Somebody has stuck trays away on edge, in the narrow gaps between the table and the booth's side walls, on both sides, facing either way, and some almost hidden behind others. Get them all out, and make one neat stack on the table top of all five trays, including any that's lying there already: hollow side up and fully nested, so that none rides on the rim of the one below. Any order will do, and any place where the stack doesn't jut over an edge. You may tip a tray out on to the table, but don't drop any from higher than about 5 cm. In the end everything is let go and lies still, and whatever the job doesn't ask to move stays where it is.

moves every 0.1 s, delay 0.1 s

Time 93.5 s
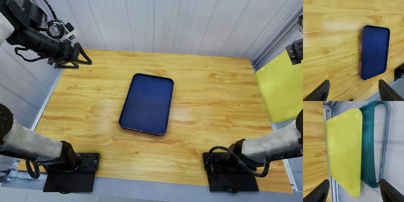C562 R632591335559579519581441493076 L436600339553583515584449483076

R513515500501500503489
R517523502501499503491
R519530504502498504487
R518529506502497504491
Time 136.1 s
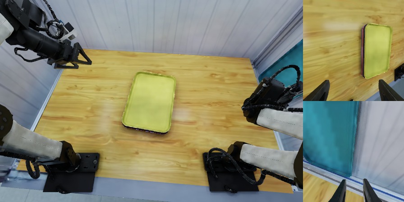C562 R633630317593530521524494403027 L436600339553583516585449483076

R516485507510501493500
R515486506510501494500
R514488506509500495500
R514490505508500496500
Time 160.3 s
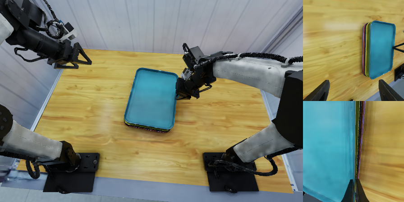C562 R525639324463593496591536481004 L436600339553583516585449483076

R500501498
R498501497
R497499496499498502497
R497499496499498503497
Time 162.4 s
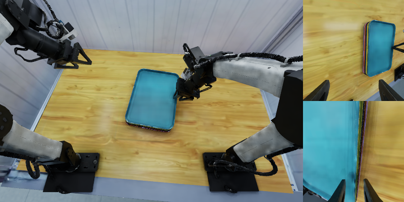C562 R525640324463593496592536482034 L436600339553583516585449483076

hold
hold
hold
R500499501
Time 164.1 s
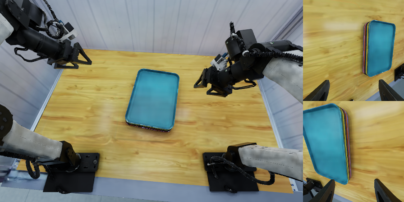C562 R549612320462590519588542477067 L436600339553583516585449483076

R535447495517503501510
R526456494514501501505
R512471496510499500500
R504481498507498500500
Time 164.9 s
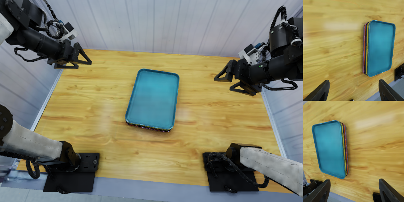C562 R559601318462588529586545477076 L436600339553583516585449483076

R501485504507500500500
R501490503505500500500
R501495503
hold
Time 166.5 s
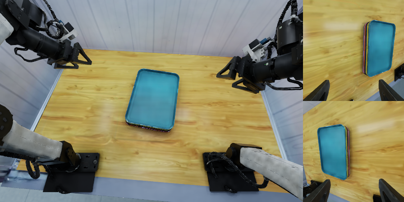C562 R560597318462586534586546480076 L436600339553583516585449483076

done
